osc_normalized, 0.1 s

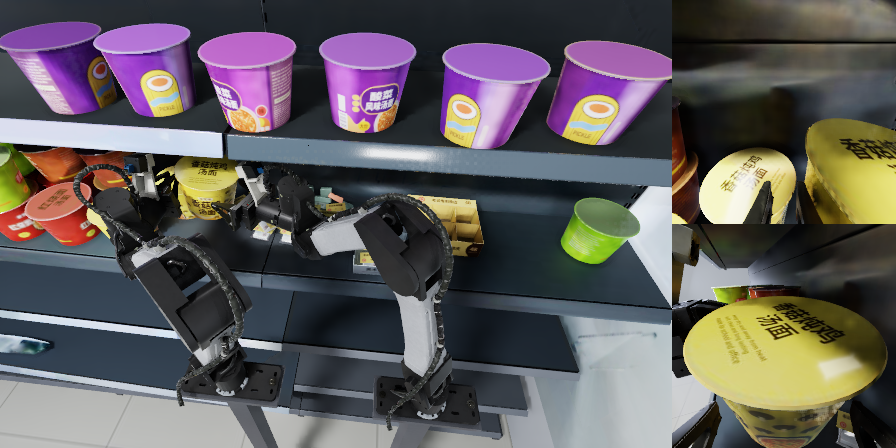R 306 253 145, 33 94 5, 94 -33 -4, 93. L 310 381 180, 100 -3 6, -3 -100 -1, 19. Camera -277 -49 657, 71 8 -70, 11 -99 0

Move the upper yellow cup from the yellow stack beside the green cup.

[0.014, -0.170, -0.038, -0.040, 0.041, -0.041, -1.00, 0.021, -0.170, -0.001, 0.001, 0.012, -0.024, 0.58]
